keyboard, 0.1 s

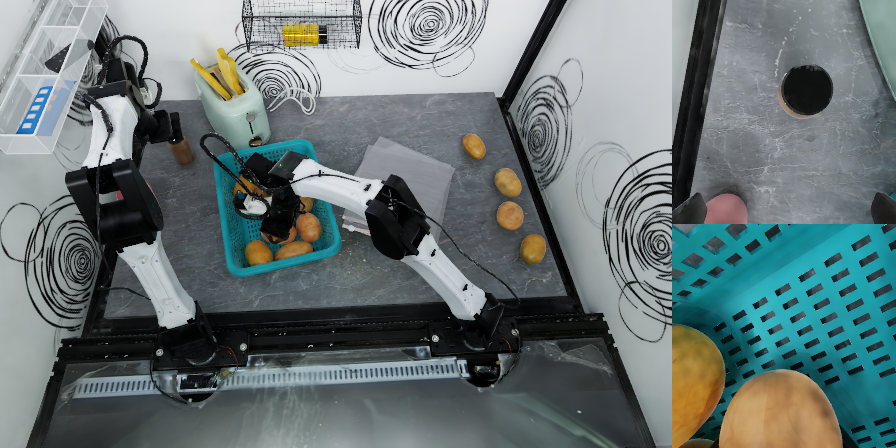R -141 866 469, -24 97 -8, 24 14 96, 55. L -431 733 655, -11 91 41, 97 0 26, 91. Camera 901, 1 87 49, 100 -1 0

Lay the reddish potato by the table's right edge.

R> d3 r21 i1 e1 j1 x37
